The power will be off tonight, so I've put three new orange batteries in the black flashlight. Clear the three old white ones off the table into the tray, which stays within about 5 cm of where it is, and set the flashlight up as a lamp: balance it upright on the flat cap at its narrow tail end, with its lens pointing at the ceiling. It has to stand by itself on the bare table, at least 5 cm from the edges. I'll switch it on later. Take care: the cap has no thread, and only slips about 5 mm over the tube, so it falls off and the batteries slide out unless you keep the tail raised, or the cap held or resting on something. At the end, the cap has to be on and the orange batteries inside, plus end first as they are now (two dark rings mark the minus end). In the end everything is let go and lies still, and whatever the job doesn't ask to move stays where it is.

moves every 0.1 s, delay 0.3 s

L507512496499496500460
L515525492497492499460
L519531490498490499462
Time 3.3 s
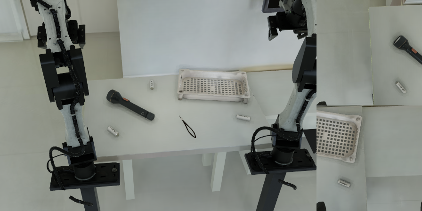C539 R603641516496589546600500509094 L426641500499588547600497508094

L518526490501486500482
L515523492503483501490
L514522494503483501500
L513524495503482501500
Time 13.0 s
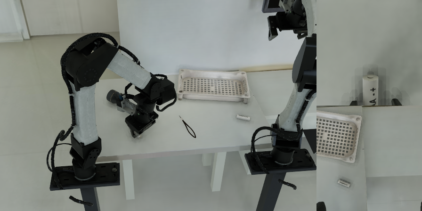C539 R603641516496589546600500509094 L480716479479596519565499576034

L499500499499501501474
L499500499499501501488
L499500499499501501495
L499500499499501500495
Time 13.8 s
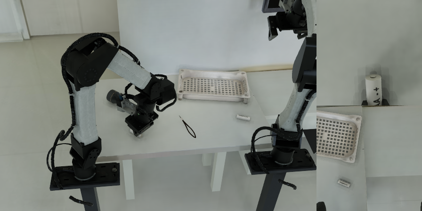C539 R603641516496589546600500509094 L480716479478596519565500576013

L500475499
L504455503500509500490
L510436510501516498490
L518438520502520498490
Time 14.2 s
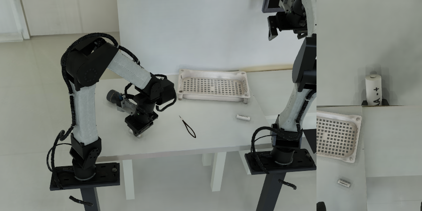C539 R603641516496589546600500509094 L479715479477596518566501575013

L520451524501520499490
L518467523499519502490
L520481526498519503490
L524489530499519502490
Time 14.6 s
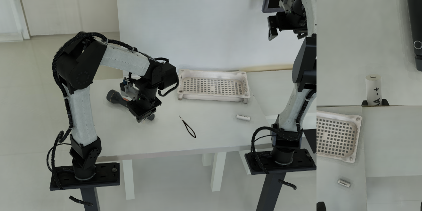C539 R603641516496589546600500509094 L484701484483596523575498566013

L528493532499519501490
L531492534500519499490
L535492537501520498490
L535492536501519497490
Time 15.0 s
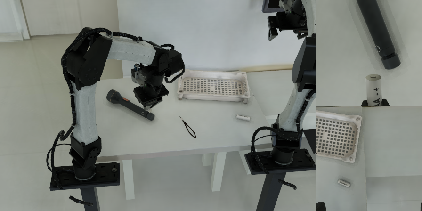C539 R603641516496589546600500509094 L490696492484596524585502552013

L537493537501519496490
L538493537501520496490
L539492537501519495490
L539492537501520495490
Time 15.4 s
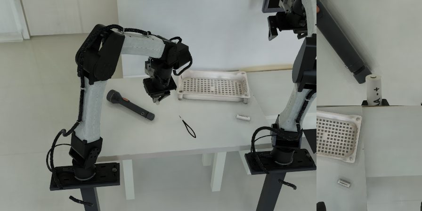C539 R603641516496589546600500509094 L498696503486596525593504536013

L539493537501520496490
L537493535501519496490
L536494534500519497490
L535494533499520497490
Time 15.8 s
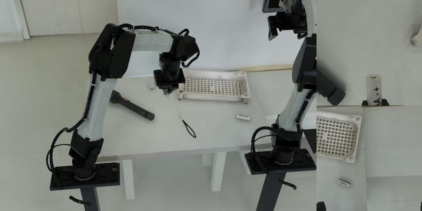C539 R603641516496589546600500509094 L507696515492596527598503519013

L535494532499519497490
L534499531499520497490
L533503529499520498490
L532506528499520498490
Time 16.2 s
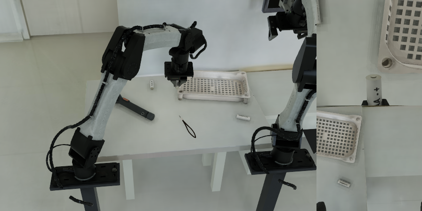C539 R603641516496589546600500509094 L516696526496596528600503504013

L528515523499519497490
L523521516500518497490
L518522510500517497490
L519516511501514495490
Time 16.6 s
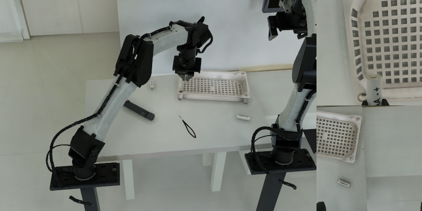C539 R603641516496589546600500509094 L526698539503596529599502484013

L519514511502509494490
L519512511502506494490
L519509511502503494490
L519506511502502493490
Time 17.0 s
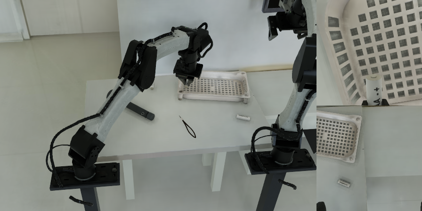C539 R603641516496589546600500509094 L527706540503597525595505470013

L517503509502502493490
L514501507502501494490
L514502507502501494490
L514504508503501494490
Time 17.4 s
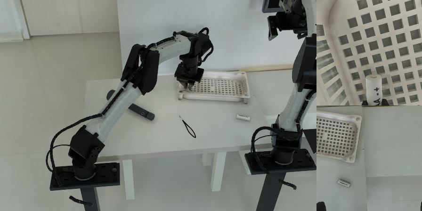C539 R603641516496589546600500509094 L529712542503597524594505467013

L515503508503501493490
L515500509503501493490
L514500507503501494490
L513499507502501494490
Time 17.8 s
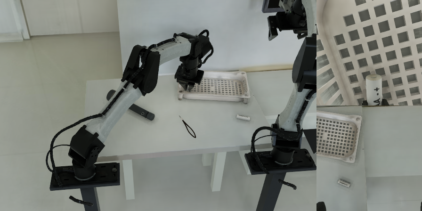C539 R603641516496589546600500509094 L529714542503597523594505467013

L513498507502501494490
L513498507502500494490
L512497506503500494490
L510497505502500495490
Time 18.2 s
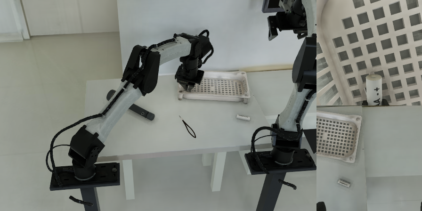C539 R603641516496589546600500509094 L529714542503597523594505466013

L506497503502500497490
L503498500
L501498500
L500499498
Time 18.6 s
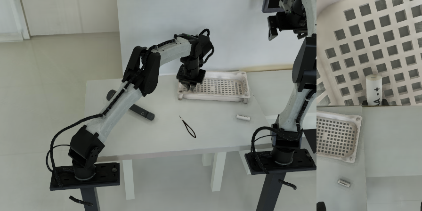C539 R603641516496589546600500509094 L532714544508596525594501466013

L499499497
L499499498
L500496498
L500496498
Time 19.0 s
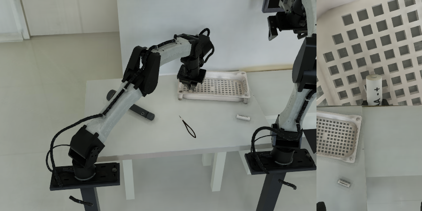C539 R603641516496589546600500509094 L532715544509596526594501466013

L499496498
L499496498
L499497499
L499497499
L499497499
R495514497499492499460 L499497499499500500525
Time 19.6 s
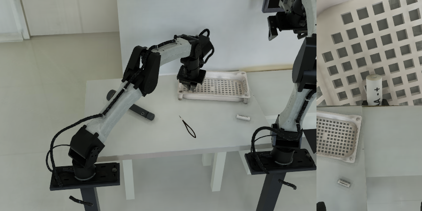C539 R603641516496589546600500509094 L532715544509596526594501466013

R490527494498485499460 L499497499499500500525
R487537492497479498462 L501482501502500498520
R484533493500476498482 L504466504505500495500
R487520497504479499491 L505463505506500495500
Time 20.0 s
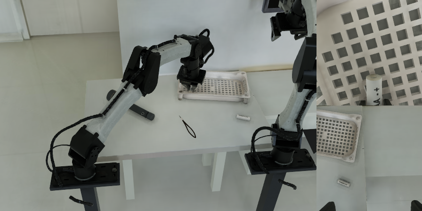C539 R603642516496589545600499509075 L532715544509596526594501466017

R486518498504479499500 L498453503505496494500
R485520498504478499500 L491452500502493494500
R486520498503480499500 L488461498500492496500
R484524497502479499500 L475471494495488497500
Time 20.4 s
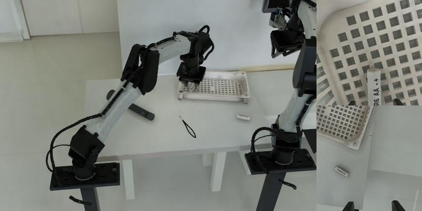C539 R600656512490593536596499529038 L532709544510596528594500466036

R483525497503477499500 L464479492492485498500
R484521496503479500500 L465484493491485498500
R484522495502479500500 L461486492491484497500
R483523496503477500500 L461489490492483496500
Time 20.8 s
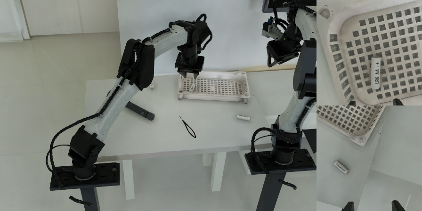C539 R597665510485593533590499544038 L529699543511595528596497473036

R484521496502480500500 L467493489493485497500
R483524495502479500500 L468489492494484495500
R483525495502478500500 L467489494495483494500
R484524495501480501500 L470492493495485495500
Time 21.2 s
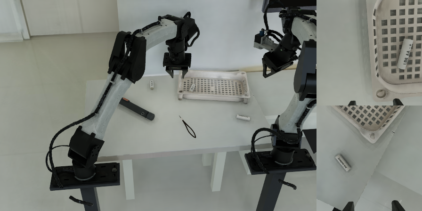C539 R594674508481594527580499560038 L516696539507598520599495489036

R484525494501479501500 L468490495495483495500
R483527495501477501500 L467490495495483495500
R484526494499480501500 L471492493495485495500
R484529493498479501500 L467492492494484495500
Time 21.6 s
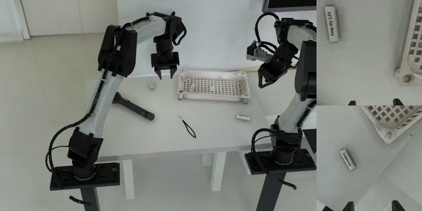C539 R591682506478595523568498573038 L505694535506599514600493505036

R484531494498478501500 L465492492494483495500
R484528493498480501500 L470493491494485496500
R484530492498479501500 L467493489493484496500
R483531492498478501500 L464493486492484496500
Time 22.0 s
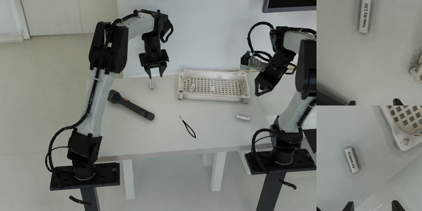C539 R588690505476595517554498584038 L494692533508599510597490522036

R485528491498481501500 L468495486492486497500
R488518493498486502500 L465494485491485497500
R492508496500492502500 L464494484490484496500
R494504496500495503500 L469496483491486497500
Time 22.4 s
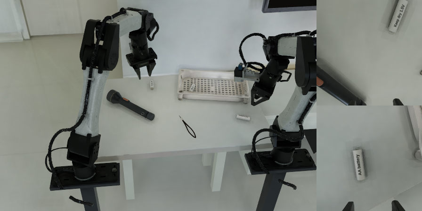C539 R584699503475596510538500593038 L484690531509599506592489538036

R494504494498496503500 L466494483490485497500
R494504492497496503500 L464494482490484496500
R494503492497497503500 L469495482490486496500
R495503492497498502500 L466495481490485496500
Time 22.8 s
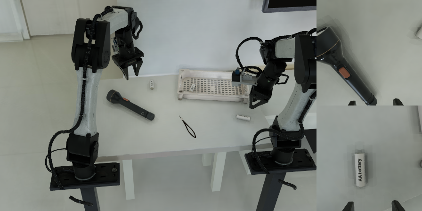C539 R584702504475596510532498595038 L472689528511599501585490552036

R496503494497498501500 L469494481490486497500
R498502496 L472495481490486497500
R499501497 L481496484492490497500
R500500498 L485496484492492497500
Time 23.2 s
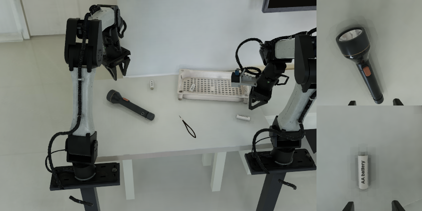C539 R582702503473596509529499596038 L461687526514599496575492565036

R500500498 L487497485493493497500
R500500498 L486496485493493497500
R500500498 L486496486494493497500
L489496487494494498500
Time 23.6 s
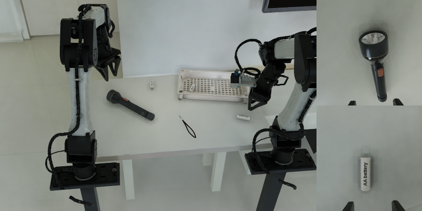C539 R582703503473596508528500596038 L454686523516598493568494573036

L492497487494495498500
L492497488494495498500
L492497488494495498500
L491497489495495498500
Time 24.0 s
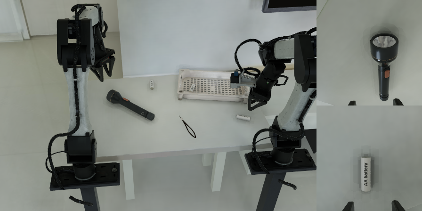C539 R582703502472596508528501596038 L450686522518598491563495577036

L494497490496496498500
L497497491496497498500
L500497491496498498500
L500497492496498498500
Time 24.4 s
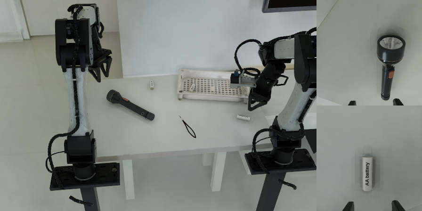C539 R582703502473596507528501596038 L447686521518598490561497579036

L500497492497498498500
L500497493497499498500
L500498494497499498500
L500498495
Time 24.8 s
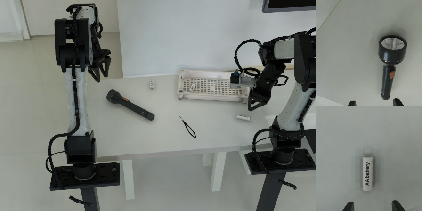C539 R582703502473596507528501596038 L447685520519598489560497580036

L500498498
hold
hold
hold
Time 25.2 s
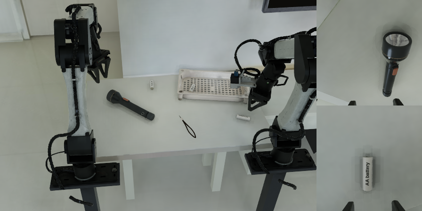C539 R582703502473596507528501596038 L447685518521597487559499581036

L500499502
L500499502
L500499502
L500499502
L500500502
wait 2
